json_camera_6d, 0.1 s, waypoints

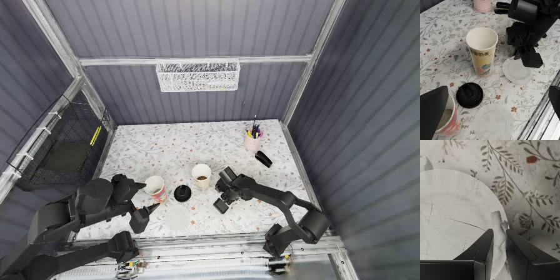R 80 280 896, -23 43 87, 66 -58 47, 7. L -197 181 594, 61 -3 79, 66 57 -49, 84. Camera 898, -1 -63 -78
{"right": {"position": [0.080, 0.280, 0.896], "rotation": [-0.711, -0.686, 0.155, 0.664, -0.584, 0.466], "gripper": 0.007}, "left": {"position": [-0.197, 0.181, 0.594], "rotation": [0.438, -0.821, -0.367, 0.658, 0.571, -0.491], "gripper": 0.084}}

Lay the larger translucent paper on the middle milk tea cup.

{"right": {"position": [0.080, 0.275, 0.891], "rotation": [-0.709, -0.687, 0.158, 0.668, -0.584, 0.461], "gripper": 0.000}, "left": {"position": [-0.197, 0.180, 0.594], "rotation": [0.435, -0.822, -0.368, 0.659, 0.569, -0.492], "gripper": 0.084}}
